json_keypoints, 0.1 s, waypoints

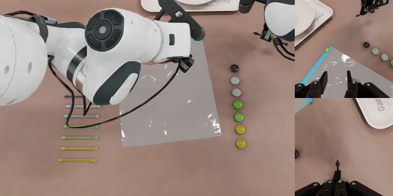R 494 -287 53, 2 -1 -100, 91 -41 3, 2. L 409 -56 105, 35 -42 -84, -75 -66 1, 40. Camera -1 0 865, 35 3 -94, 3 -100 -2
{"right": {"points": [491.5, -285.4, 173.3, 484.3, -282.3, 53.1, 504.2, -291.4, 53.7]}, "left": {"points": [366.9, -5.2, 205.5, 386.2, -75.6, 105.6, 431.7, -36.0, 104.7]}}

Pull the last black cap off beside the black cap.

{"right": {"points": [504.8, -281.8, 167.3, 501.3, -272.8, 47.3, 509.2, -291.2, 47.4]}, "left": {"points": [369.7, -72.2, 182.0, 392.4, -142.3, 82.7, 437.2, -102.3, 82.8]}}
